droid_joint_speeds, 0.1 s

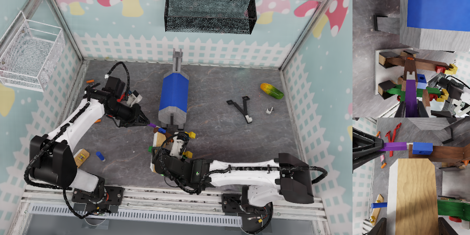R joints 83 81 51 -13 34 84, 143 55 160, 63 52 -58, -2 -73 -68, 56. L joints -14 84 66 -56 43 -22, 260 123 171, 3 -70 -71, 3 -71 71, 12. Camera -145 -12 944, 49 2 -87, 6 -100 1

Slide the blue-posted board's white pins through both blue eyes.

[0.00, 0.00, 0.00, 0.00, 0.00, 0.00, 0.84, 0.03, -0.05, -0.04, -0.09, 0.02, 0.12, 1.00]
